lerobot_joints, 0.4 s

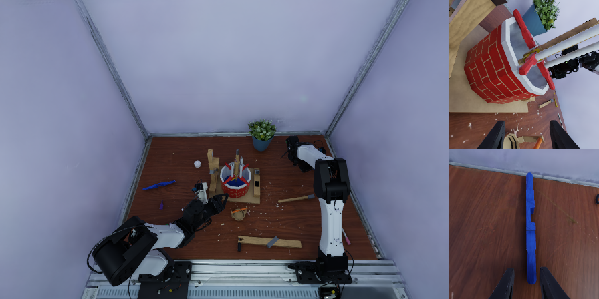R joints 4 135 102 -48 44 79, 481 -386 38, 16 -69 -71, -98 -20 -3, 30. L joints -39 80 11 52 2 -59, 267 81 112, 73 -63 -28, -15 -54 83, 50. Camera -104 50 895, 64 3 -77, 1 -100 -3
{"right_j1.pos": 4.2, "right_j2.pos": 134.9, "right_j3.pos": 101.7, "right_j4.pos": -47.8, "right_j5.pos": 44.1, "right_j6.pos": 79.4, "right_grip.pos": 33, "left_j1.pos": -39.5, "left_j2.pos": 80.2, "left_j3.pos": 11.4, "left_j4.pos": 52.0, "left_j5.pos": 1.6, "left_j6.pos": -58.7, "left_grip.pos": 53}

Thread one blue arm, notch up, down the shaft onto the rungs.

{"right_j1.pos": 3.3, "right_j2.pos": 135.4, "right_j3.pos": 98.6, "right_j4.pos": -43.6, "right_j5.pos": 43.4, "right_j6.pos": 77.2, "right_grip.pos": 34, "left_j1.pos": -39.5, "left_j2.pos": 80.2, "left_j3.pos": 11.4, "left_j4.pos": 52.0, "left_j5.pos": 1.6, "left_j6.pos": -58.7, "left_grip.pos": 54}
